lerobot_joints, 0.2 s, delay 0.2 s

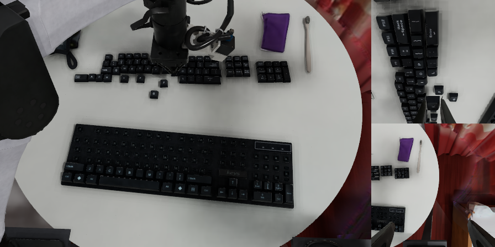R joints -13 79 98 -84 -7 -10, 280 -354 295, 45 2 -89, -1 -100 -3, 92. L joints -37 137 125 -78 0 55, 375 32 61, 1 0 -100, -100 2 -1, 16. Camera 26 -13 535, 42 3 -91, 3 -100 -2
{"right_j1.pos": -13.1, "right_j2.pos": 78.5, "right_j3.pos": 98.2, "right_j4.pos": -83.9, "right_j5.pos": -6.5, "right_j6.pos": -10.5, "right_grip.pos": 100, "left_j1.pos": -36.8, "left_j2.pos": 136.8, "left_j3.pos": 124.7, "left_j4.pos": -78.0, "left_j5.pos": -0.1, "left_j6.pos": 54.6, "left_grip.pos": 18}

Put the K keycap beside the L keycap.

{"right_j1.pos": -13.1, "right_j2.pos": 78.5, "right_j3.pos": 98.2, "right_j4.pos": -83.9, "right_j5.pos": -6.5, "right_j6.pos": -10.5, "right_grip.pos": 100, "left_j1.pos": -36.6, "left_j2.pos": 137.8, "left_j3.pos": 125.0, "left_j4.pos": -77.7, "left_j5.pos": 0.3, "left_j6.pos": 54.1, "left_grip.pos": 14}
